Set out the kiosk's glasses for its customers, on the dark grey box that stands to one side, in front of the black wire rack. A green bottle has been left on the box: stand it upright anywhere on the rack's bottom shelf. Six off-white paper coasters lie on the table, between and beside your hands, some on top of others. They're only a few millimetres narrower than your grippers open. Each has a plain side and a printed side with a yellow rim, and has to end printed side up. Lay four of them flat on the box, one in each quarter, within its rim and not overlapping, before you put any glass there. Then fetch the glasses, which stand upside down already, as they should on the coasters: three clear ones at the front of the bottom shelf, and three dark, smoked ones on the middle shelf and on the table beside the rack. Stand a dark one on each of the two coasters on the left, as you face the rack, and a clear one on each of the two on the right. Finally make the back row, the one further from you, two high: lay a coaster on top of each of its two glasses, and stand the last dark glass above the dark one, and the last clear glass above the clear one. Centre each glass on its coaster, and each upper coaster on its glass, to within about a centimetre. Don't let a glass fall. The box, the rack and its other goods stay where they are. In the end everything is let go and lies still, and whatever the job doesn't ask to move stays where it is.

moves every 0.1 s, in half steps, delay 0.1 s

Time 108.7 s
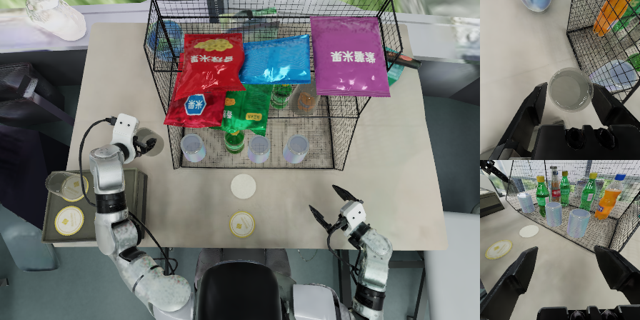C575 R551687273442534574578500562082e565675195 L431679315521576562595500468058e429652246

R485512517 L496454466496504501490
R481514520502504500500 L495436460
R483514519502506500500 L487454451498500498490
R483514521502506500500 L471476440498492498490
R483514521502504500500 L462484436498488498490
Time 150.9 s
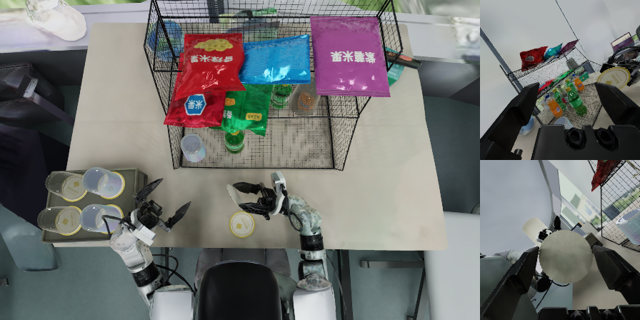C575 R494672270411456511474569567078e545690224 L463657270575465555565555447081e446691209

R507448493473472531490 L595518495526534499500
R507452495475472529490 L590516492524534500500
R507460495476476527490 L582512491522530498500e518504531
R507466495482480522490 L570508492518526499500e507500525
R506478497488488514490 L550502493512518500500
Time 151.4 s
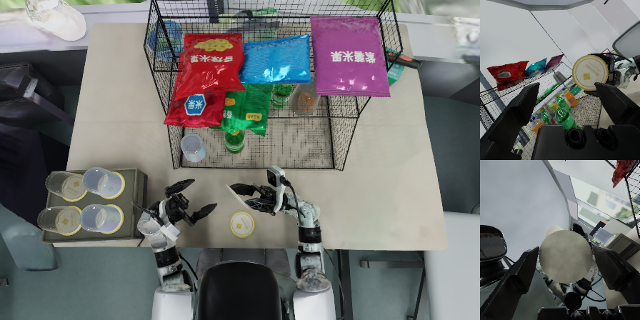C575 R495662269420440504450571549078e543690228 L478662270584457534555562444081e454693215

R504482497490488512490 L543496492512516498500
R504484497490490510490 L541496493512516498500
R504482497490490510490 L543498492512516498500
R504484497492490510490 L537498493512514498500e497498519
R502486498494490509490 L535496494510514500500e491496518
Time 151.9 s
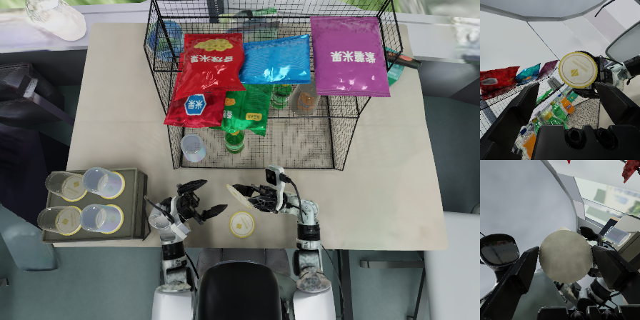C575 R496658269424435503442570542078e542690229 L484663270585454527552564443081e455693218

R502488498494492509490 L535494494510514500500
R502488498494492509490 L533490492511514496500
R504488497493492507490 L531492492511512496500
R502492498495494505490 L527492491508510497500
R502494498497496505490 L521492492506508499500e496498509
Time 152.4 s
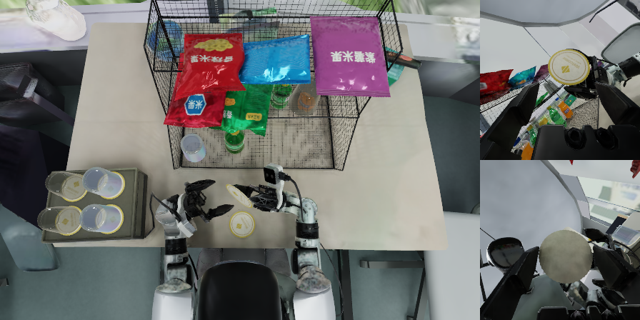C575 R496656269427432503437569537078e542689230 L487664270586453521550565443081e454693220

Re511498502 L517490493506508499500e494498509
Re511498502 L515490493506508499500
L515488493506506497500
L515488493506506497500
L511490494506506499500
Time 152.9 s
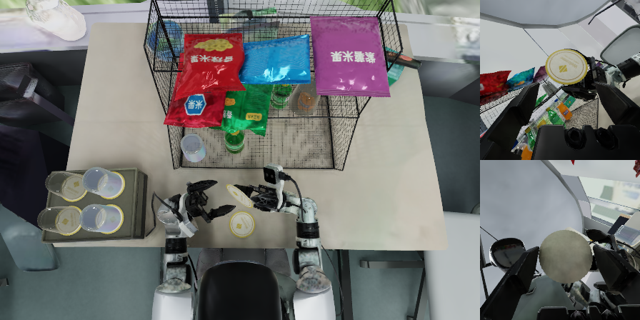C575 R496656269428431502436568537078e542689230 L488664269586452519549566443081e454693221

L508494497
L504498499
hold
hold
hold
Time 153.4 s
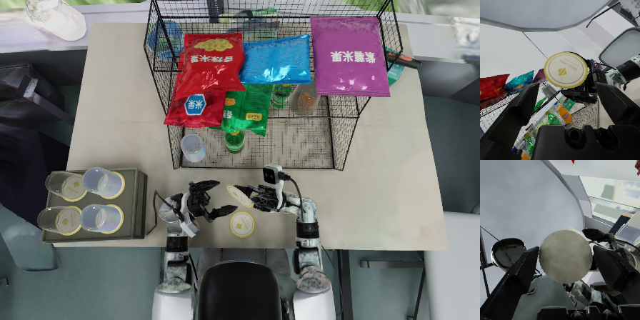C575 R496656268428431502436568536078e542689230 L489663269586452517548567443081e454693222

hold
L514492508500498500500
L525484516500496500500
L532480510
L531478501
L527478493
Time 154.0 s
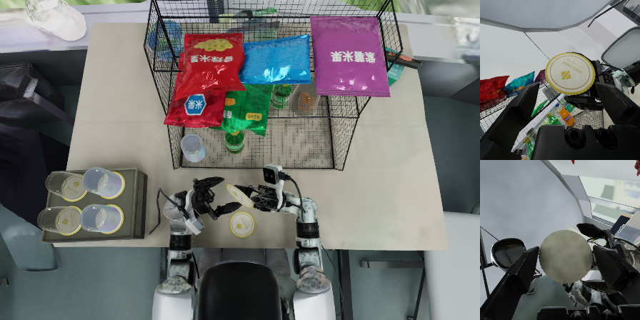C575 R496656269428431502436568536078e542689230 L494659270586451517549567444082e456693223

L523480490
L515486493
L511488494
L506494499
L504498499
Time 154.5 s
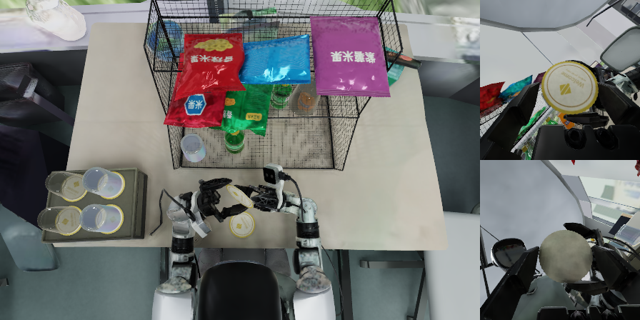C575 R496656269428431502436568536078e543689230 L497656269586453517548568444082e457693222

L502500502500498498484
L500500502500498500484
L500500502500498498488
L500498502500498498489
L498500500500498498489
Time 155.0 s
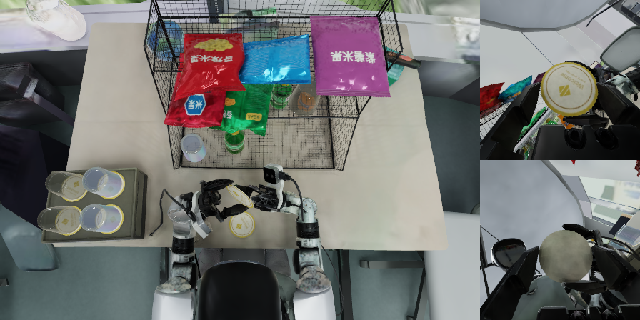C575 R497656269428431502436568536078e543689230 L497656269586453517548568445078e457693222

L498500500
hold
R500500500500500500514
R500500500500500500505
hold
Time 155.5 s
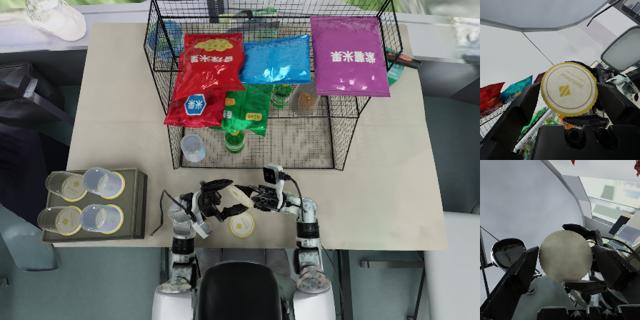C575 R496656269428431502436568535081e543689230 L497656269585451518550567445078e457693222

hold
hold
hold
hold
hold
R507504505 L495498495
